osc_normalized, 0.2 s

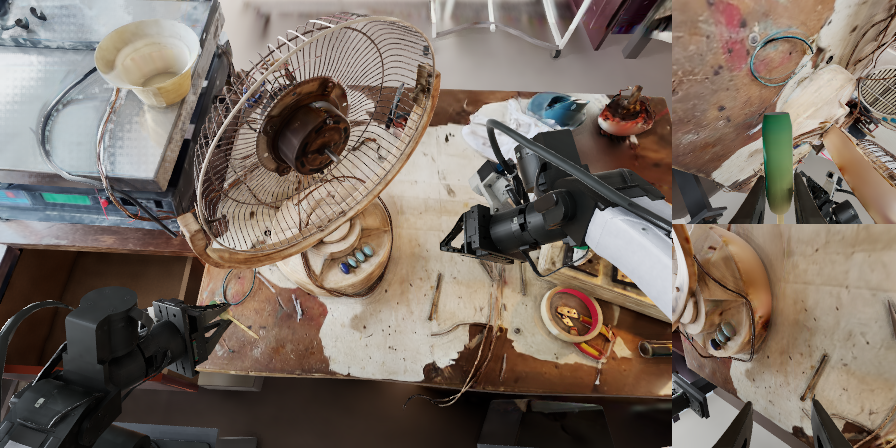R 325 -154 354, 11 52 -85, 5 -85 -52, 39. L 209 199 334, 58 -51 -63, 77 11 62, 18. Camera 58 3 960, 44 5 -89, 5 -100 -3

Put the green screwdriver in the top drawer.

[0.137, -0.140, -0.116, -0.356, 0.030, 0.241, 0.12, 0.109, 0.326, -0.152, 0.100, 0.156, 0.250, 1.00]
